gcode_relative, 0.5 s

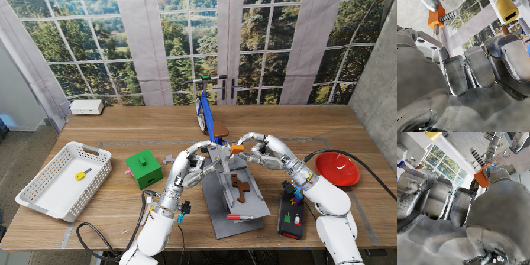R 503 -57 305, -13 99 -4, -98 -14 -14, 12, tips -33 -155 235, -33 -176 236, -11 -149 138, 9 -149 135, 27 -154 126. L 477 8 313, 20 -95 24, 98 22 4, 40, tips -56 143 234, -55 193 234, -27 152 133, -6 155 129, 17 164 122. Camera 30 38 850, 70 4 -71, 5 -100 0

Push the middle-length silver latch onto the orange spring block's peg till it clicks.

T1 G91 G1 X-2.1 Y12.0 Z4.3 A0.0 B0.0 C0.0 S0.0
T2 G91 G1 X0.0 Y0.0 Z0.0 A0.0 B0.0 C0.0 S0.0
